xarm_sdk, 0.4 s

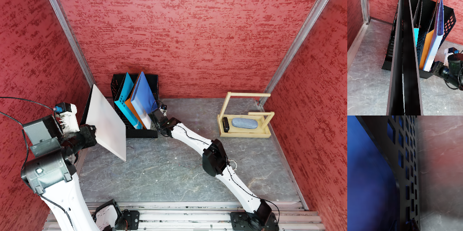R 490 150 73, 64 26 -72, 3 -95 -31, 10. L 222 350 400, 82 -2 -57, 16 -95 26, 19. Camera -110 66 895, 63 -1 -78, 0 -100 2
right.set_servo_cartesian([489.7, 150.1, 73.4, -156.5, -38.2, -13.3])
right.set_gripper_position(94)
left.set_servo_cartesian([222.1, 349.8, 399.6, 155.8, -51.5, 28.8])
left.set_gripper_position(174)

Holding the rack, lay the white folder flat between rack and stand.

right.set_gripper_position(0)
left.set_servo_cartesian([209.5, 347.0, 395.6, 155.4, -51.4, 29.7])
left.set_gripper_position(0)
